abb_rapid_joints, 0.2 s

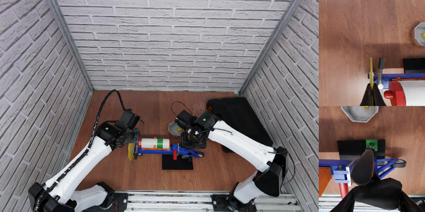R joints 49 91 87 -79 8 49, 218 -95 180, 16 -1 -99, -3 -100 1, 62. L joints -31 66 66 -61 -13 -27, 254 196 203, 50 -5 -86, -2 -100 4, 3. Camera -115 66 891, 63 -1 -78, 1 -100 2
T_ROB_R: MoveAbsJ [48.5,91.1,87.0,-79.4,7.7,49.2], vmax, fine, tool0;
T_ROB_R: g_MoveTo 61.9;
T_ROB_L: MoveAbsJ [-30.8,66.4,65.5,-61.2,-12.9,-27.5], vmax, fine, tool0;
T_ROB_L: g_MoveTo 2.9;

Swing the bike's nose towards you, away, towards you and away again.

T_ROB_R: g_MoveTo 21.0;
T_ROB_L: MoveAbsJ [-30.8,66.6,66.0,-61.7,-12.8,-27.6], vmax, fine, tool0;
T_ROB_L: g_MoveTo 18.1;
